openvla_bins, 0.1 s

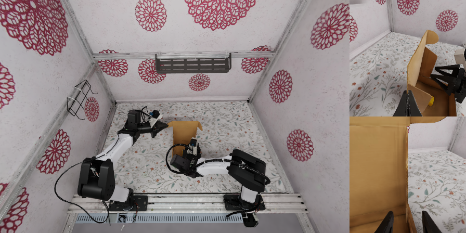R 117 166 861, 28 -59 75, 96 19 -21, 39. L -49 52 812, 92 -7 40, 33 70 -64, 2. Camera 891, -2 -63 -78

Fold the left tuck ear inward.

128 126 130 128 128 128 111 128 128 128 128 128 128 0
